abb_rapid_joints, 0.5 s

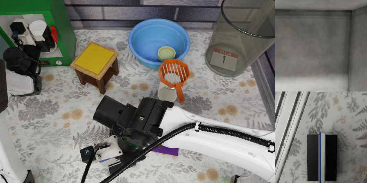R joints 65 97 79 -58 -13 -44, 116 40 135, -12 30 -95, 94 35 0, 4. L joints 9 129 63 80 12 -4, 573 364 182, 97 -6 22, -6 -100 0, 83. Camera -3 -2 709, 49 -2 -87, 0 -100 2
T_ROB_R: MoveAbsJ [64.7,97.2,78.5,-57.7,-13.4,-44.1], vmax, fine, tool0;
T_ROB_R: g_MoveTo 3.7;
T_ROB_L: MoveAbsJ [9.1,129.3,63.1,79.7,12.3,-3.7], vmax, fine, tool0;
T_ROB_L: g_MoveTo 82.6;

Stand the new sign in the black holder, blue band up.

T_ROB_R: MoveAbsJ [64.7,97.4,78.2,-57.5,-13.2,-44.0], vmax, fine, tool0;
T_ROB_R: g_MoveTo 0.0;
T_ROB_L: MoveAbsJ [9.1,129.8,63.3,79.4,12.0,-3.3], vmax, fine, tool0;
T_ROB_L: g_MoveTo 81.1;
